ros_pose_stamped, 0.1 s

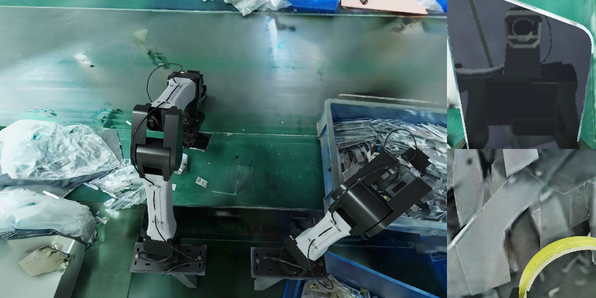R 245 -428 34, 35 -7 -93, -20 -98 0, 7. L 378 142 72, -5 5 -100, 97 -24 -7, 73. Camera -132 13 835, 52 2 -85, 4 -100 0
right_pose: {position: {x: 0.2451, y: -0.4279, z: 0.0343}, orientation: {x: 0.978, y: -0.098, z: 0.183, w: 0.017}}
right_gripper: {position: 0.0067}
left_pose: {position: {x: 0.3782, y: 0.1415, z: 0.0724}, orientation: {x: -0.787, y: -0.616, z: 0.005, w: 0.038}}
left_gripper: {position: 0.0728}

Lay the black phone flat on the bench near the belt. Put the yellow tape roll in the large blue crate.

right_pose: {position: {x: 0.2450, y: -0.4277, z: 0.0343}, orientation: {x: 0.978, y: -0.099, z: 0.182, w: 0.017}}
right_gripper: {position: 0.0000}
left_pose: {position: {x: 0.3821, y: 0.1000, z: 0.0814}, orientation: {x: -0.795, y: -0.605, z: -0.017, w: 0.039}}
left_gripper: {position: 0.0317}
